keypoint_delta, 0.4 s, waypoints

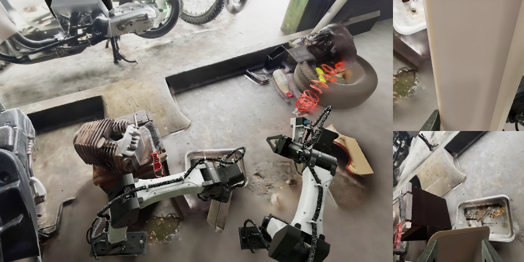R 292 716 443, -45 54 71, 82 57 8, 45. L 87 853 288, 19 97 14, 94 -14 -30, 41. Camera 865, 0 83 56, 100 0 0

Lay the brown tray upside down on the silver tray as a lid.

R500501500497500500505505499 L492497514400512525483488510
